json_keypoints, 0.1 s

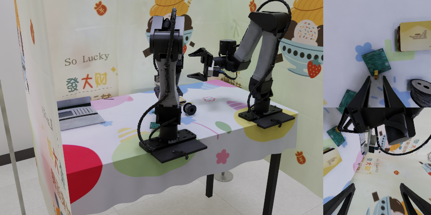R 260 -56 172, 26 97 -2, -10 5 99, 93. L 199 116 36, 38 -5 -93, -14 -99 -1, 27. Camera -823 785 523, 78 -50 -37, -54 -84 0
{"right": {"points": [229.2, -171.8, 174.1, 266.2, -58.5, 115.9, 254.8, -53.3, 227.9]}, "left": {"points": [153.6, 121.1, 147.3, 195.3, 92.5, 36.0, 202.1, 138.7, 36.4]}}

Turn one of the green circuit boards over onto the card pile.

{"right": {"points": [229.2, -171.9, 174.7, 266.7, -58.9, 116.2, 255.5, -53.6, 228.7]}, "left": {"points": [154.1, 122.1, 138.9, 195.9, 92.7, 27.9, 202.0, 138.6, 27.7]}}
